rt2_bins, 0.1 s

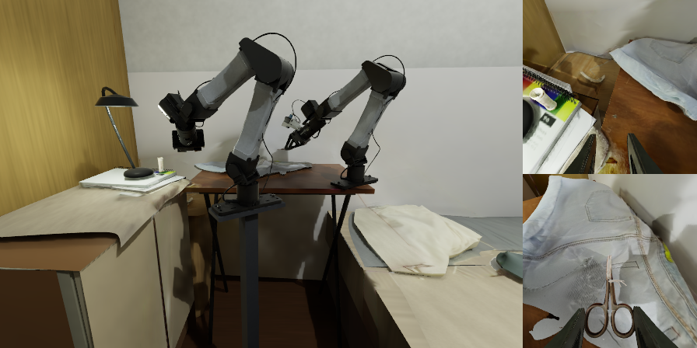R 310 -147 110, 64 39 -66, 51 -86 -1, 49. L 308 306 136, 81 -26 -52, -28 -96 3, 32. Camera -584 529 262, 84 -49 -24, -51 -86 0

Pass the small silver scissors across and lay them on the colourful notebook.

0 128 139 129 128 128 143 148 127 123 128 128 127 116 167
